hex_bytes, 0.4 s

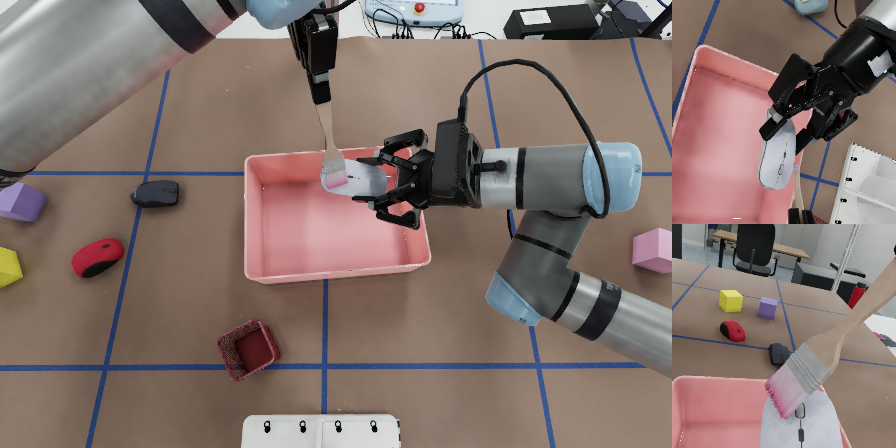R 44 475 245, -85 48 23, 12 -24 96, 56. L -15 335 294, 16 87 -47, 31 -50 -81, 6. Camera 684, 1 94 34, 100 -1 0

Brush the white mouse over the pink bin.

7FF80A80191D85E681D278967B489A7EE72196EFFF
